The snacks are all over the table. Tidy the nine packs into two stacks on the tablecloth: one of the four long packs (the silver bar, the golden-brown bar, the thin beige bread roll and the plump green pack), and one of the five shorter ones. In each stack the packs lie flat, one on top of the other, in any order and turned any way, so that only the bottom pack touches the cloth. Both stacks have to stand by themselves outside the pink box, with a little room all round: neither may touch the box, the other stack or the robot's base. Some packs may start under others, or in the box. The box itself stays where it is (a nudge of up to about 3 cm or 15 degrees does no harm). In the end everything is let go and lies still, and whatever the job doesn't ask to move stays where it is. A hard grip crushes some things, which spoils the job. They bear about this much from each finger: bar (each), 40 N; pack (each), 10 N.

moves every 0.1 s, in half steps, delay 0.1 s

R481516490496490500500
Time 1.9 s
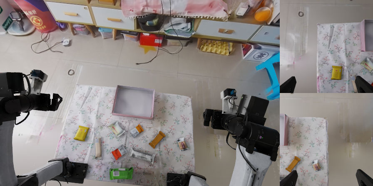C565 R581653300505588547600499491095 L405653316504588548599501490095

R462532482492480501500
R443546469490470501500
R434544464492464499500
R437536467494466499500
R437536471494464499469
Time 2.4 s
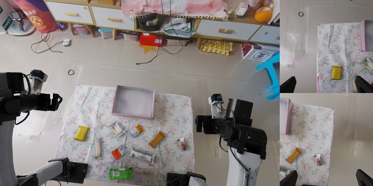C565 R575661296500591541600499502095 L405653316504588548599501490095

R437540473494464499469
R441540473494466499484
R439540469492466499500
R439540469494466499500
R443540469492468499500
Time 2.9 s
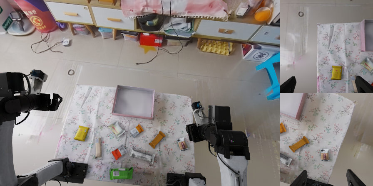C565 R561671290492594533596499527064 L405653316504588548599501490095

R445542470492468497500
R443542469492466495500
R447542470494468495500
R447542468492468495500
R447544470495470493500
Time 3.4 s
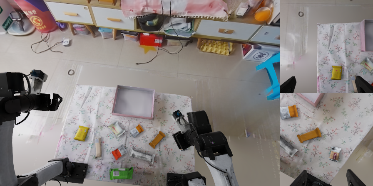C565 R549681283487596523587500549064 L405653316504588548599501490095

R449540472495472493500
R449544470493472493500
R447544472493472493500
R451544472493476493500
R449548472491474493500
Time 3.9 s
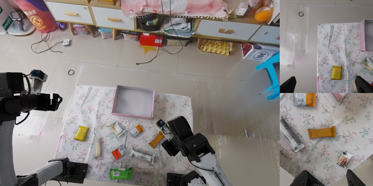C565 R538689278486598517574499567064 L405653316504588548599501490095

R447550472491474491500
R449548474493476491500
R449550472493474491500
R449550472493474491500
R451546472493476491500
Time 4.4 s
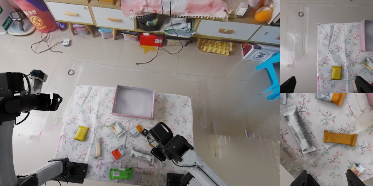C565 R525701271489599507556500583064 L405653316504588548599501490095

R449550472493474489500
R449550472495474489500
R453550473495474489500
R461544475495478489500
R470538481497482490500
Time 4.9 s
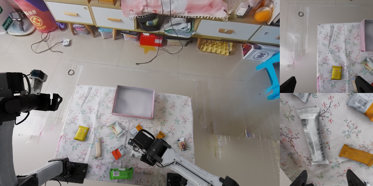C565 R514711266494600502538500592064 L405653316504588548599501490095

R477530485497484492500
R483524488499486494500
R487518490499490494500
R491516491499490494500
R495516489497490494500
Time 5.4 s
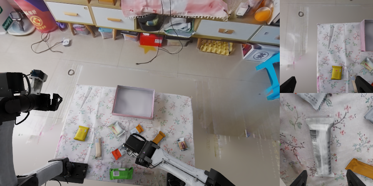C565 R508716263497600501530500595064 L405653316504588548599501490095

R497516492497492494500
R497516492497492494500
R499518490497490494500
R501512492499492494500
R505508492499494494500
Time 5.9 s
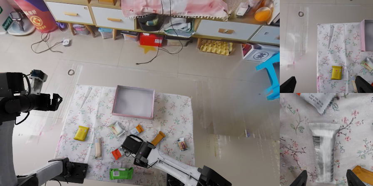C565 R506719263498600501526500596064 L405653316504588548599501490095

R509506493497496494500
R511504491497496494500
R511504491497498494500
R511504491497498494500
R511504491497498494500
R511504493497498494500
R511502495497498494500
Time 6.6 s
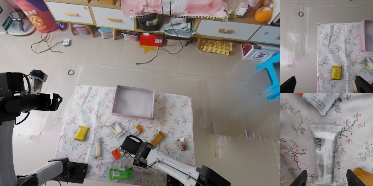C565 R506720262498600501525500597064 L405653316504588548599501490095

R506500497
hold
hold
R498498502
R496498502
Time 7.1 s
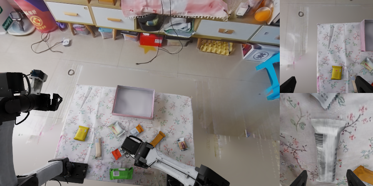C565 R508720262501600499524501597064 L405653316504588548599501490095

R496498504
R496498502
R496498502
R496498502
R496498504
R496498502
R496498502
R496498502
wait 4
R500506502
R500512504502502502500
R500516504
R502520502
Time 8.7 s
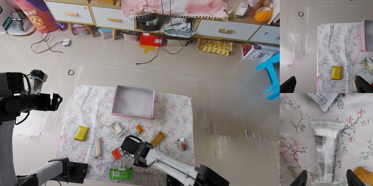C565 R506720262500600500524500597064 L405653316504588548599501490095

R508526499
R512528497
R510528497
R510528499
R510526499
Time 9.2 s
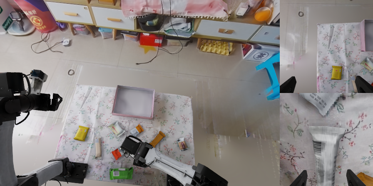C565 R506723263499600501524500597064 L405653316504588548599501490095

R510526497
R510526497
R510526497
R512526497
R512524497
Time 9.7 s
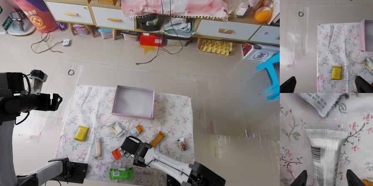C565 R506726263499600501524500597064 L405653316504588548599501490095

R512520497
R512518497
R512514497
R512514497
R513512495
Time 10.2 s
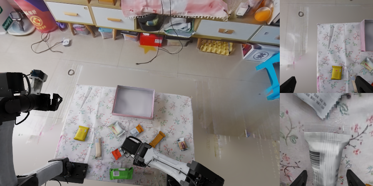C565 R505728263498600501524499597064 L405653316504588548599501490095

R515512496
R515510496
R515510496
R513508495
R506506499
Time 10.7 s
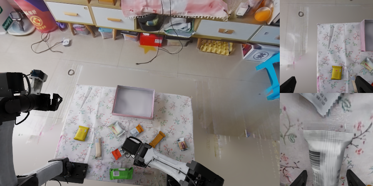C565 R506729262499600501524500597064 L405653316504588548599501490095

R500500500
hold
R500498500
R500496500
R500494500
R502494502
R502494502500500500476
R502494502500500500476
R500494500500500500488
R500494500
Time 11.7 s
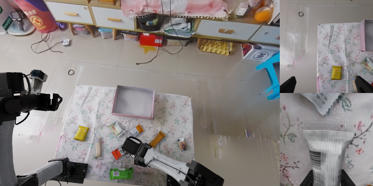C565 R506729262499600501524500597043 L405653316504588548599501490095

R500494500
R500494500
R498494502
R496496502
R496496502
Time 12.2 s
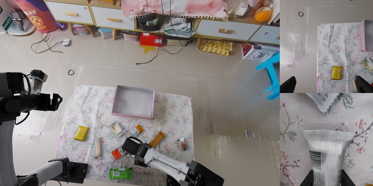C565 R507729262500600500524500597043 L405653316504588548599501490095

R496496502
R496496504
R496496504
R496496502
hold
hold
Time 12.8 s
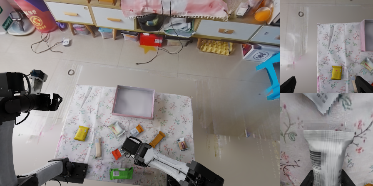C565 R506728262500600500524500597043 L405653316504588548599501490095

hold
R500482502500506502500
R500468502500512500500
R504462504500528500500
R509466505500540500500
R521478506498550496500
R525484507496556496500
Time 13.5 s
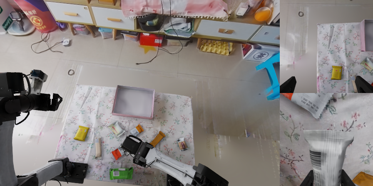C565 R506722263497600502535499594043 L405653316504588548599501490095

R525486513496558496500
R524488515498558498500
R524488517498558498500
R524490515498558498500
R524492517498558498500
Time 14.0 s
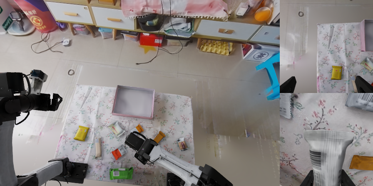C565 R510720266499600501564500577043 L405653316504588548599501490095

R524494517500558498500
R524494517500558500500
R524494519500558500500
R524498517500558498500
R526500515498556498500
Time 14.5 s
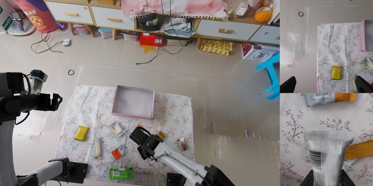C565 R514718270499600501584500554043 L405653316504588548599501490095

R526502515498556498500
R526500517498558498500
R526500515498558498500
R526502515498558498500
R526502515498556498500
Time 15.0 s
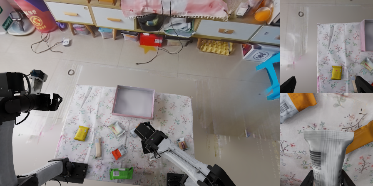C565 R519717274499600501598500519043 L405653316504588548599501490095

R524502517498556498500
R524502515498556498500
R524502515498558498500
R524504517500558498500
R524504517500558500500
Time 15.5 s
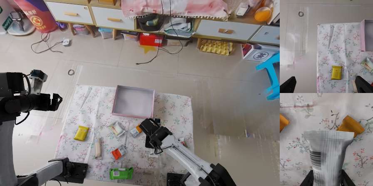C565 R523717278500600500599500485043 L405653316504588548599501490095

R524508517500558500500
R524510517500558500500
R521514514498554500500
R517518512498550500500
R513520508498542498500
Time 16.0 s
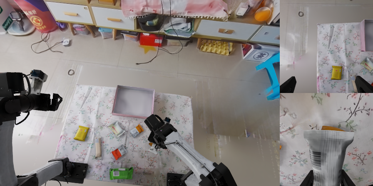C565 R527717281499600501588501452043 L405653316504588548599501490095

R510526503498532498500
R510532499496526498500
R510538497494522497500
R511538495494518495500
R509532493494512495500
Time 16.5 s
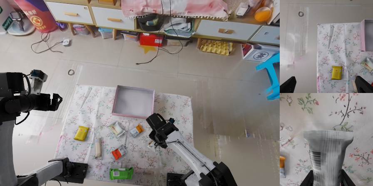C565 R528719283498600503579503438043 L405653316504588548599501490095

R507526493494508495500
R509524491494506495500
R509524491494504495500
R509524491492504495500
R509520491494502495500
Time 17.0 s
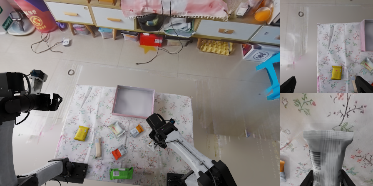C565 R528720284498600503576503436043 L405653316504588548599501490095

R507512495
R504504498
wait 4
R500504500
R500510502
R500512500
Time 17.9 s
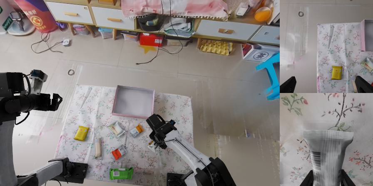C565 R529723283500600500576500435043 L405653316504588548599501490095

R500514500
R502514498
R500510498
R502508498
R502504500
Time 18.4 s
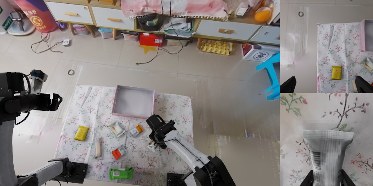C565 R529724283500600500576500435043 L405653316504588548599501490095

R502504498
R502504498
R502504498
R502504498
hold
hold
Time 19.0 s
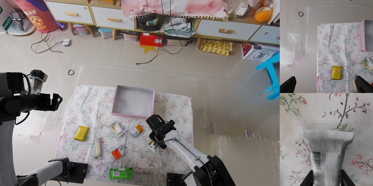C565 R529725283500600500576500435043 L405653316504588548599501490095

hold
hold
R500500500500500500506 L505524491494500501500
R500500500500500500506 L510548481490502501500
R500500500500500502512 L514570469484502502489
R500500500500500502508 L514572467486502502489
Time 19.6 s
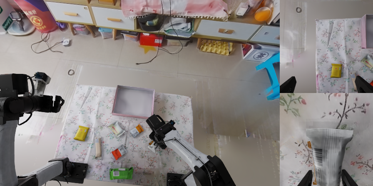C565 R529725283500600500576500435050 L406659314505590542599500488092

R500500500500500500505 L514566469490500503494
R498480500 L513568471490500503500
R498462500 L513570473490498503500
R498446500 L513570473489498505500
R488444497502488502500 L513572473489498505500
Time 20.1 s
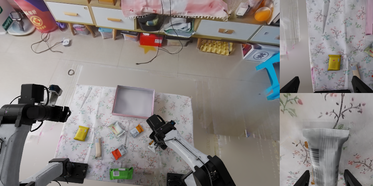C565 R530724282501600499575498434056 L410676307505595530599499486084

R483448490502478502500 L511572473489498505500
R480458484502470502500 L511572473490498503500
R476466479500464502500 L511572473488498503500
R472468479502460502500 L513572473487498505500
R470470481502460504500 L513572473487500505500
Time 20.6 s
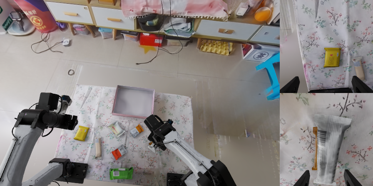C565 R527719280502600498583498444056 L413693299504598517599499484084

R468472480504460504500 L513574473487500505500
R468472482504460504500 L511576473487498505500
R468472482504460504500 L511574475487498505500
R464472480503454506520 L511576475485498504500
R458472477503450506520 L509578477483498504500
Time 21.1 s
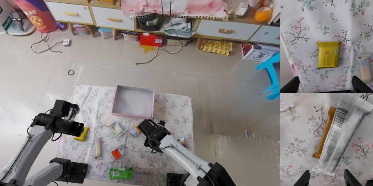C565 R523718275502600498594497466061 L417708293502600506598499481084

R455472473503446506510 L506568483487498505500
R453472473503444506500 L503556488492496503500
R455474471503442506500 L502532496
R455476471502442504500 L500516500
R455476471502442504500 L500506500
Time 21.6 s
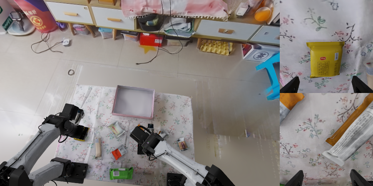C565 R515716269502600499600498499076 L418719290501600499598499482084

R455478471502442504500 L499504494
R457484469500442502500 L497504492
R457486467500442502500 L497504490496500504500
R455486469500442502500 L497504490496500504500
R455484469500442502500 L497504490
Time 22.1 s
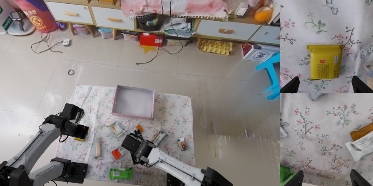C565 R507714262501600500594499534076 L418720291501600500598499482084

R455484469500442502500 L497502494
R455486469500442502500 L496502496
R457486467500442502500
R455486467498442502500
R455484467498442502500
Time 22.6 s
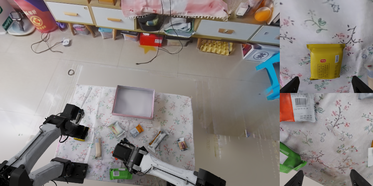C565 R500714257501600500579499561076 L418720290500600500598500482084

R455484467500442502500
R456486465500442502500
R458488463498440502500
R456488465498440500500
R456490465498440500500
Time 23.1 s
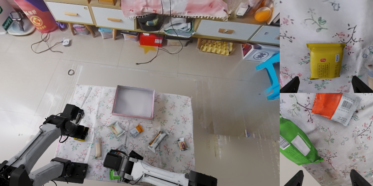C565 R492713250501600500550499587076 L418720290500600499598500482084

R456490463498440502500
R460492463498442502500
R471492475498458502500
R472496477498462502500
R474498479498464502500
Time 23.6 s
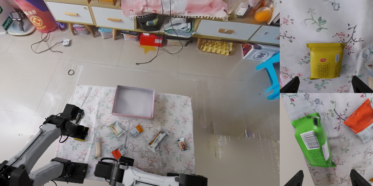C565 R485713244501600500520499598076 L418720290500600499598500482084

R472498477498464502500
R474496479498470502500
R478500483500476504500
R481502488500480504500
R481506488498482504500
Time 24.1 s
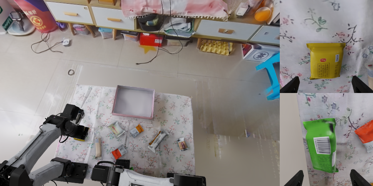C565 R483715241502600501504499600076 L418720290500600499598500482084

R481512488498482504500
R483512488498484504500
R485506488498488504500
R489502489498492502500
R493502491498494502500
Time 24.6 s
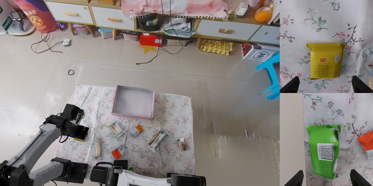C565 R481716241501600501497499600076 L418720290500600499598500482084

R493502491498494502500
R493500491498494502500
R495500491
R497500494
R496498496
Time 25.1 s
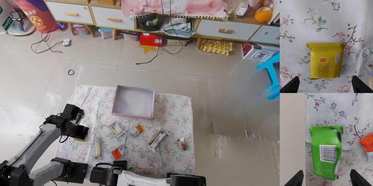C565 R481717240501600501495499600076 L418720290500600499598500482084

R496498498
hold
hold
R496498500
R496498500
hold
R498498500
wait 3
L502504502
L502510504500504500500
L501514506
L499520506
L501522506
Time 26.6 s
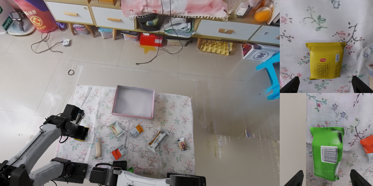C565 R480717240501600501494499600076 L418721289500600499598500481084

L502522504
L501522506
L501522508
L501520508
L501520508
